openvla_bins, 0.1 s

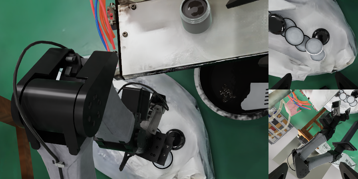R 158 -77 486, -68 19 71, 55 77 32, 92. L 40 132 902, 29 20 94, 89 30 -34, 79. Camera 1013, -25 -30 -92

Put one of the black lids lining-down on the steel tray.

128 127 128 126 127 131 255 129 128 130 128 128 128 216
